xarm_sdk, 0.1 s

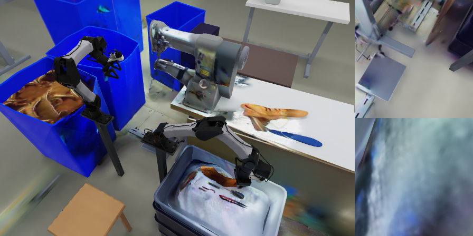R 10 -707 -83, -10 3 -99, -90 -42 8, 46. L 215 170 212, 24 -60 -76, -89 -45 8, 91. Camera -596 -645 1021, 59 30 -75, 45 -89 0
right.set_servo_cartesian([10.1, -707.1, -83.0, 175.5, 3.8, -65.1])
right.set_gripper_position(427)
left.set_servo_cartesian([214.8, 169.6, 212.3, 174.3, -40.3, -59.2])
left.set_gripper_position(839)

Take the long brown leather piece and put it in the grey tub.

right.set_servo_cartesian([10.9, -708.5, -80.0, 175.2, 3.4, -65.2])
right.set_gripper_position(626)
left.set_servo_cartesian([214.8, 169.8, 212.1, 174.4, -40.2, -59.3])
left.set_gripper_position(848)
